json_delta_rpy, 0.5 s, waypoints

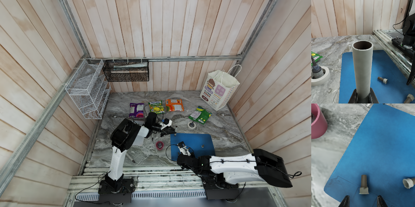R 152 -102 45, 59 23 -77, 37 -93 1, 34. L 292 -68 113, -26 -96 -10, -97 26 2, 13. Camera -117 61 905, 64 -1 -76, -3 -100 -2

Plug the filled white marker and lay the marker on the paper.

{"right": {"position": {"x": 1.8, "y": 1.3, "z": -23.0}, "rotation": {"roll": -0.2, "pitch": 0.2, "yaw": 0.2}, "grip": 0.34}, "left": {"position": {"x": -0.2, "y": 0.1, "z": -0.2}, "rotation": {"roll": 0.0, "pitch": 0.1, "yaw": 0.0}, "grip": 0.00}}
